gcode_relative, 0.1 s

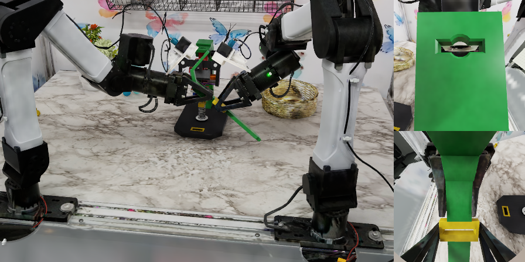R 243 -74 158, -23 80 -55, 96 8 -28, 62. L 246 -43 180, 3 -98 -17, -96 -8 27, 36. Camera -722 -154 617, 87 12 -48, 14 -99 0

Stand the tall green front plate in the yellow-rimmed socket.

T1 G91 G1 X0.3 Y0.1 Z0.3 A0.0 B0.0 C0.0 S74.3
T2 G91 G1 X0.3 Y0.0 Z-0.3 A0.0 B0.0 C0.0 S24.8
